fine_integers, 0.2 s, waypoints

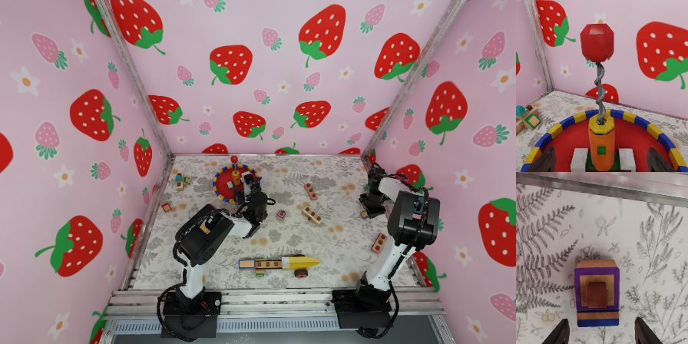R 348 -449 42, 0 -25 -97, -99 -13 3, 50. L 421 137 187, 91 42 -2, 42 -91 -4, 70. Camera -114 86 904, 63 -2 -78, -2 -100 2
34765,-44909,4244,22141,-19387,2459,4961,42099,13730,18677,-20002,-3994,-19434,6964

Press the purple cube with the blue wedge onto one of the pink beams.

35138,-45102,3040,22353,-19308,2599,5010,42102,13731,18653,-20002,-3991,-19432,7072
